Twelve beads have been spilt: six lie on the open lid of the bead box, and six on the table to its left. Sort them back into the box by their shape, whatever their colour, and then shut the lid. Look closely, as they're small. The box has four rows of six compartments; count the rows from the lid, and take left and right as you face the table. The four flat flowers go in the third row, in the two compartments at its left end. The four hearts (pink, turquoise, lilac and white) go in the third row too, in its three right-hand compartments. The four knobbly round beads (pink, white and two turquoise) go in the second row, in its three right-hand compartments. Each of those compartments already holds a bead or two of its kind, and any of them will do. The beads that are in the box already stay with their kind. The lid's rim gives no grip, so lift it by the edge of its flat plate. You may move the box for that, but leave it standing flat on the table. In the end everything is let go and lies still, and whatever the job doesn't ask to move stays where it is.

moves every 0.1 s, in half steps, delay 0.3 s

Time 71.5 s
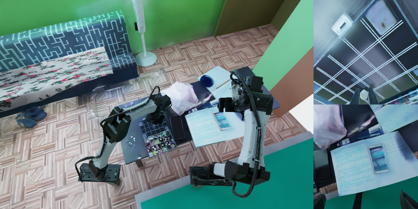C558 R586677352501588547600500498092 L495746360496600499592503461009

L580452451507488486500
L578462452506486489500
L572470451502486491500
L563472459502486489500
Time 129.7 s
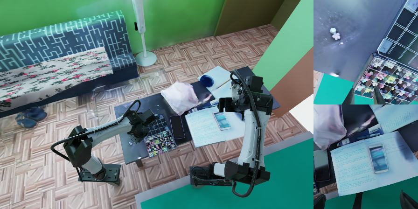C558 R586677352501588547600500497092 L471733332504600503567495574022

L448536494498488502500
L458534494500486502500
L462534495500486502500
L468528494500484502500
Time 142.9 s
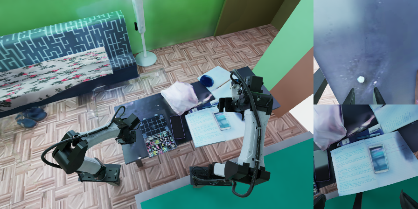C558 R586677352501588547600500497092 L456746332505600505599495512021

L496502503
hold
hold
hold
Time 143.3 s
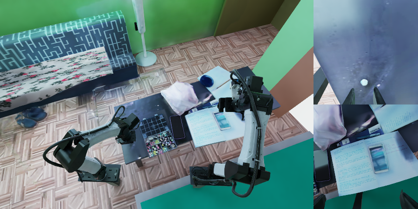C558 R586677352501588547600500497092 L455747333504600503599496513021

L502506498498500502500
L503512495497500505500
L503510495
L506510499
L506510501498498502500
L505512497
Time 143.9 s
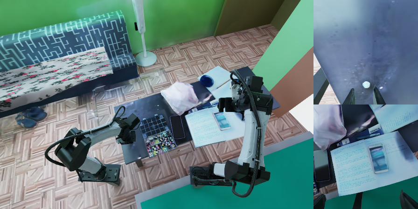C558 R586677352501588547600500497092 L454749332501600502599498513021

L505512497496500503500
L508512498
L508510498498500500500
L505506497
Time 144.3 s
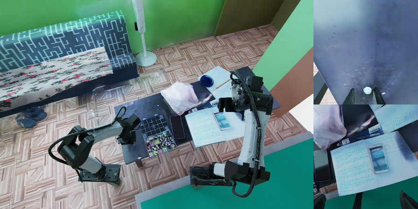C558 R586677352501588547600500497092 L454751332500600500599500513021

L505504497
L505504497
L505504497
L505504497
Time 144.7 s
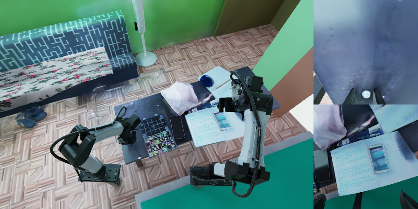C558 R586677352501588547600500497092 L454752333500600500599500513021

L505504497
L505504497
L505504497
L505504497
L505504497
L505504497
L504504497
L505504497
L505504497498500500495
L505504497498500500495
L503504495498500502494
L501504496498500502494
L499504496498498502494
L497504496498498502495
L495504495499498504495
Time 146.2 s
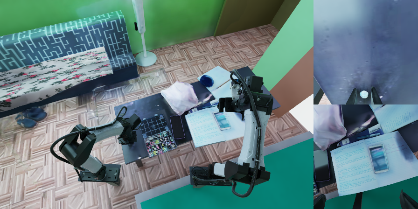C558 R586677352501588547600500497092 L455752333501600500599499513013

L495504495
L495504497
L495504497
L503480505509500496500
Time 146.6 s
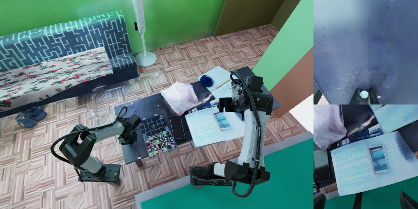C558 R586677352501588547600500497092 L456752333501600500599499514009

L511458514518500488500
L515438513516500489500
L522426510512498489500
L550428514509498492500
L581426526510498490500
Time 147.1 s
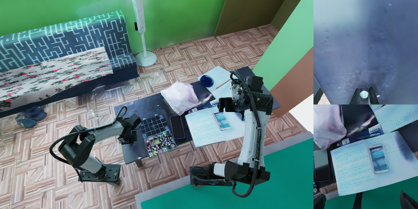C558 R586677352501588547600500497092 L455749333502600504599498514009

L585434526508496490500
L586452519505494493500
L589460519505492493500
L598462519505492493500
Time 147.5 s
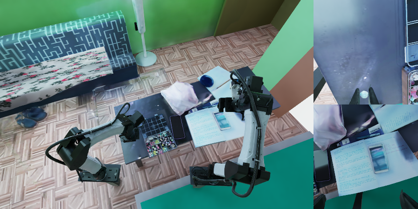C558 R586677352501588547600500497092 L463741335502600504599498513009

L598466519505492493500
L599470517505492493500
L597472515503492493500
L599474515503492493500
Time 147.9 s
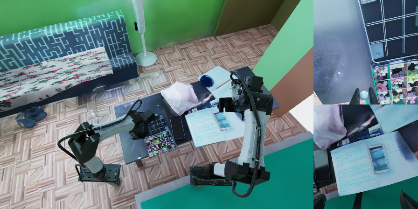C558 R586677352501588547600500497092 L477738337501600504599498514009

L599476517503494493500
L590478512503494493500
L588482513503494493500
L588484513501494494500
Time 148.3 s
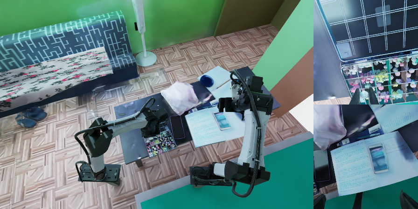C558 R586677352501588547600500497092 L491737339500600503599500516009

L586488511501494494500
L577490509501494494500
L566490505501494494500
L560490504501494494500
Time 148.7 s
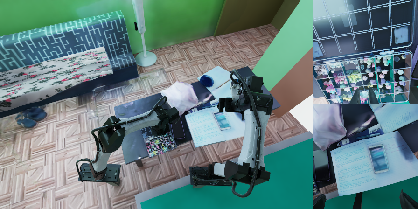C558 R586677352501588547600500497092 L502738341499600503598501518009

L552492504499494494500
L547494503499494494500
L539496500499494494500
L532496498498494492500
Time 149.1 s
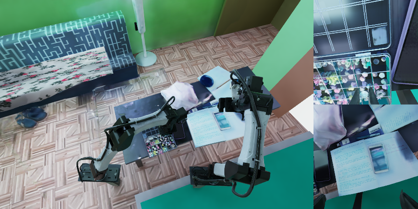C558 R586677352501588547600500497092 L511740342497600502598502520009

L525490495498496492500
L524488495498498492500
L524490495498498492500
L521492494498498492500
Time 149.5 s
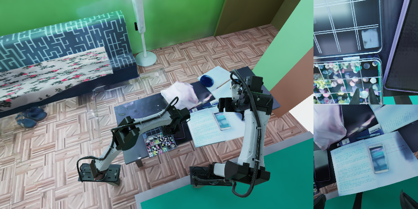C558 R586677352501588547600500497092 L514743343496600501597504523009

L519494494498500492500
L519494494498500492500
L517498492498500492500
L517498492498500492500
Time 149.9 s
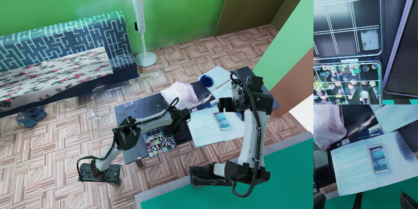C558 R586677352501588547600500497092 L515745343495600501597504524009

L512496489497500495500
L508496488
L508496488
L508496488
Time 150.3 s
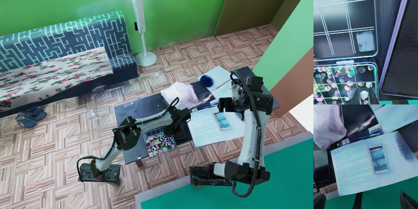C558 R586677352501588547600500497092 L516745344497600502597503525009

L508496488
L508496488
L507496493
L503496495
L502496500
L500496502
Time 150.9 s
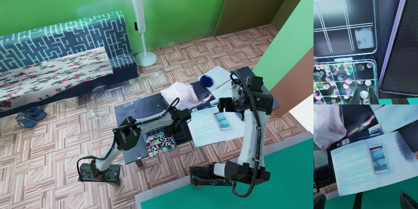C558 R586677352501588547600500497092 L517745342498600501597502524009

L500496502
L500496502
L500496502
L500496502
L500496502
L500496502
hold
L500496502
L500496502502500498509
L500496502500500498509
L500496500500500500506
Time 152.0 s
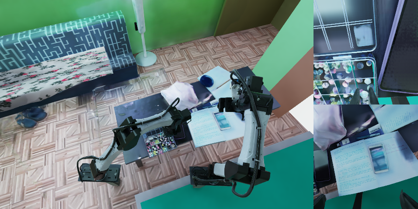C558 R586677352501588547600500497092 L517745342498600500597502525009

hold
hold
L502496502
L511470506504500491500
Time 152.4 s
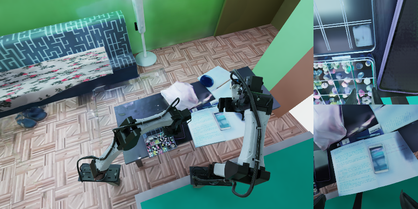C558 R586677352501588547600500497092 L517745342498600500597501525017

L520446510509500484500
L509428506507500486500
L496414501507498486500
L470420492506498489500
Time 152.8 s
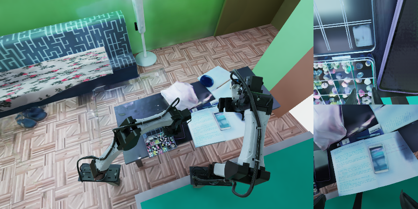C558 R586677352501588547600500497092 L517744342499600500597501525017

L445436483504498491500
L428458476502496498500
L423478475
L418492478
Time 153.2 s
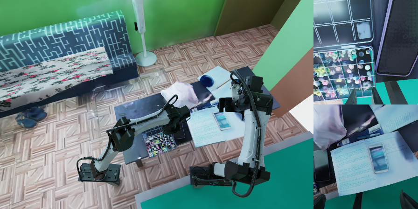C558 R586677352501588547600500497092 L514733340504600503597495525017

L414496479500494500500
L412500479500494500500
L414504479
L436506485500496500500
